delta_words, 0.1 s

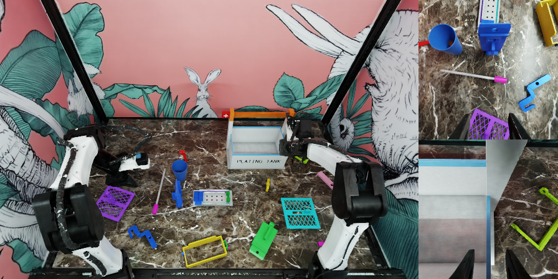R 336 784 617, 1 80 60, 100 -1 0, 35. L -242 704 415, 50 87 4, 8 0 -100, 41. Camera 887, 1 76 64, 100 -1 0

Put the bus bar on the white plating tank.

R up 1 away 10 tipaway 1 close 8 L right 0 tipaway 0 close 1
